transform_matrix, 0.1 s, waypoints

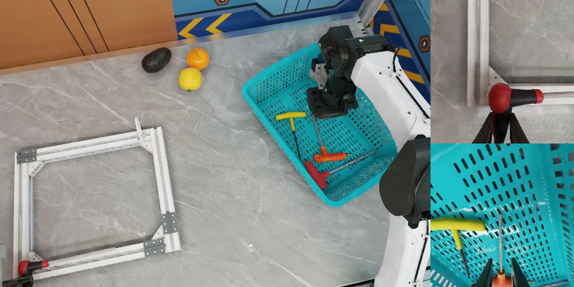R 441 -324 53, -3 -1 -100, -4 -100 1, 20. L 200 385 78, 45 -8 -89, -3 -100 8, 20. Camera 160 7 774, 34 -8 -94, -20 -98 1
right matrix: 0.999 -0.045 -0.028 0.441 -0.045 -0.999 -0.007 -0.324 -0.028 0.008 -1.000 0.053; gripper: 0.020
left matrix: 0.892 -0.031 0.450 0.200 0.008 -0.996 -0.085 0.385 0.451 0.079 -0.889 0.078; gripper: 0.020

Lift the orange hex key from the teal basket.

right matrix: 0.999 -0.043 -0.025 0.441 -0.043 -0.999 -0.006 -0.324 -0.024 0.007 -1.000 0.054; gripper: 0.021
left matrix: 0.890 -0.043 0.453 0.201 0.002 -0.995 -0.100 0.383 0.455 0.090 -0.886 0.077; gripper: 0.000
